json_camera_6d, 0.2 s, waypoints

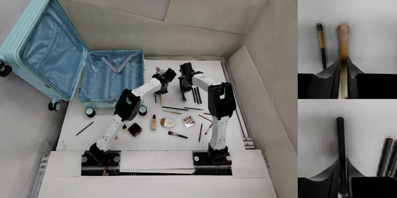R 233 -56 1120, -5 11 99, 99 -8 6, 11. L 79 -46 1122, -2 0 100, 100 -5 2, 9. Camera 965, 0 -51 -86
{"right": {"position": [0.233, -0.056, 1.120], "rotation": [-0.089, -0.991, 0.101, 0.995, -0.083, 0.061], "gripper": 0.011}, "left": {"position": [0.079, -0.046, 1.122], "rotation": [-0.055, -0.998, 0.003, 0.998, -0.055, 0.019], "gripper": 0.009}}

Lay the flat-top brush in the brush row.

{"right": {"position": [0.231, -0.051, 1.127], "rotation": [-0.079, -0.991, 0.104, 0.996, -0.074, 0.046], "gripper": 0.000}, "left": {"position": [0.075, -0.055, 1.129], "rotation": [-0.059, -0.996, -0.059, 0.997, -0.062, 0.039], "gripper": 0.000}}
